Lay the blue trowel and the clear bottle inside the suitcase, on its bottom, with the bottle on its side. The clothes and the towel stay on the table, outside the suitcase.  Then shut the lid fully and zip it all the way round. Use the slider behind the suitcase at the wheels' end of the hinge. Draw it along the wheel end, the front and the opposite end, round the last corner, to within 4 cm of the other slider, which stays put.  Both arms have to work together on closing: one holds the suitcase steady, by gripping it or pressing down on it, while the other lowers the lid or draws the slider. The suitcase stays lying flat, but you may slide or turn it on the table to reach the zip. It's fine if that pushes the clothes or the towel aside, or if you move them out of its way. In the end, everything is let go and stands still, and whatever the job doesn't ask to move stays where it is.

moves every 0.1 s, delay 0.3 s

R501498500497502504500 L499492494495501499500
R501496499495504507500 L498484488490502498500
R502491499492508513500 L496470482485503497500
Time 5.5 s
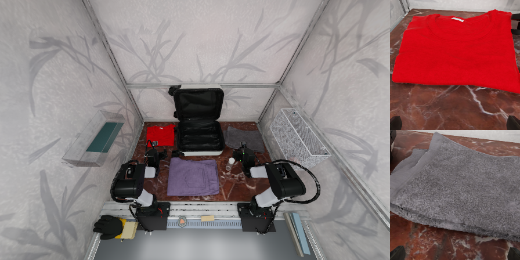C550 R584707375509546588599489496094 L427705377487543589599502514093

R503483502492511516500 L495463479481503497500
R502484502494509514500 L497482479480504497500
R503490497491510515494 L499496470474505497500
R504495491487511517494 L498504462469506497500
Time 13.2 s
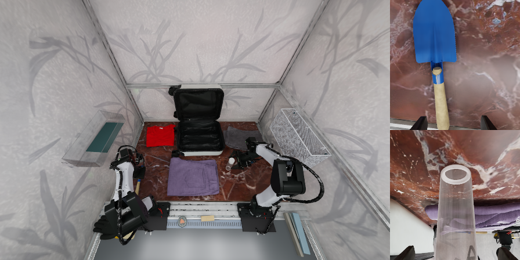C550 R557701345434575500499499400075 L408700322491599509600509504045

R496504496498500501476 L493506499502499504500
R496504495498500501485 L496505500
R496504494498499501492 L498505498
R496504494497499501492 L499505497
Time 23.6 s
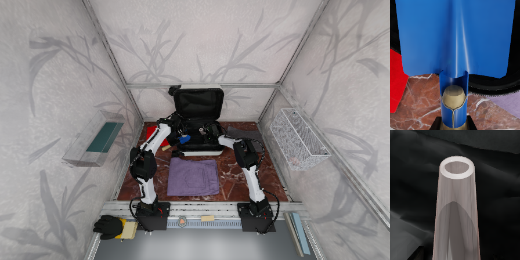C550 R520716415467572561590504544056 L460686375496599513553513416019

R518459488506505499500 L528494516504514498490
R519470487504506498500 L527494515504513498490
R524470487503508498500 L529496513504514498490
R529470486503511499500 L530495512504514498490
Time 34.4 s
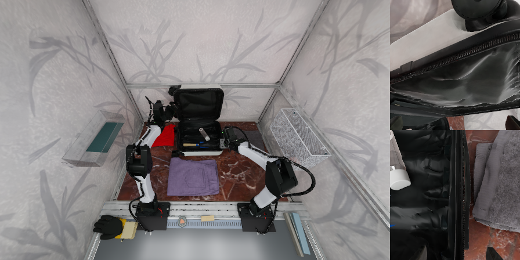C550 R552692382498578562600500503053 L464645430546515588544411493091

L469472516509480474500
L469470516510480474500
L472468513511482478500
L476468509512485481500
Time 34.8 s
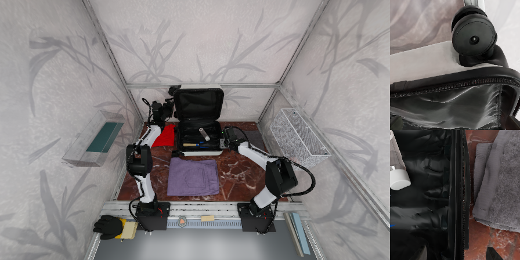C550 R552692382498578562600500503053 L459640434534506594524403498091

L483471504511489487500
L488475502510492492500
L491479501509495495500
L493480501509496496500
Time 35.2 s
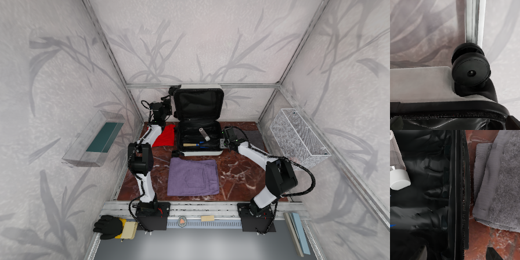C550 R552692382498578562600500503053 L453638438520500598506400499091

L494481500508496497500
L495482500508497497500
L494481500508497498500
L494482500508497498500
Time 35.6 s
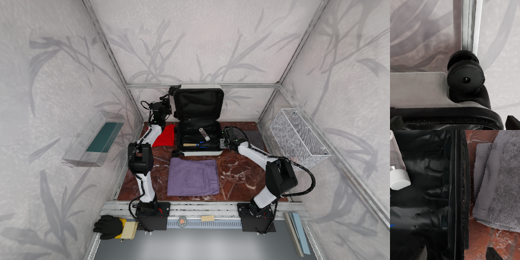C550 R552692382498578562600500503053 L451637438517499599503400498091

L495481500508497498500
L495482500508497498500
L495481500508497498500
L495482500508497498500
L495482500508497498500
L495482500508497498500
L495482500508497498500
L495482500508497498500
L496483500507497498500
L497486500506498499500
L498490499504499499500
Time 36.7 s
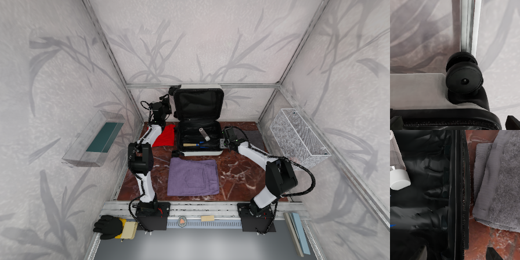C550 R552692382498578562600500503053 L451636439516497599502400497091

L499495499
L499497500
L499497500
L499498500
